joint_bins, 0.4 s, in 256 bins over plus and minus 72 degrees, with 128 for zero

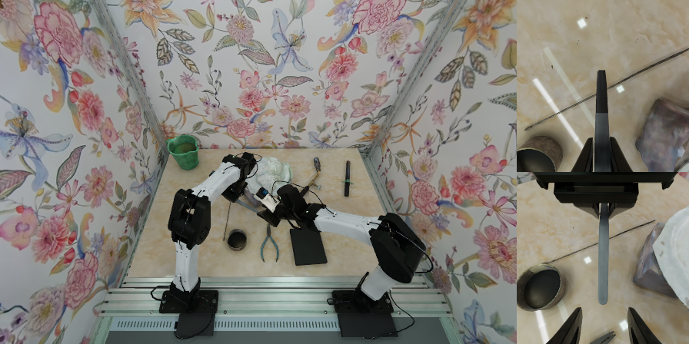R joints 45 96 57 0 -11 -10, 302 47 134, 40 68 -61, 86 -50 0, 41. L joints -26 117 100 -73 -15 -85, 376 176 117, 13 24 -96, 87 -50 0, 13. Camera -133 61 901, 64 0 -77, 0 -100 0

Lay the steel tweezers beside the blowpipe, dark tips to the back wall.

129 132 131 130 129 128 115 128 127 128 128 128 128 0
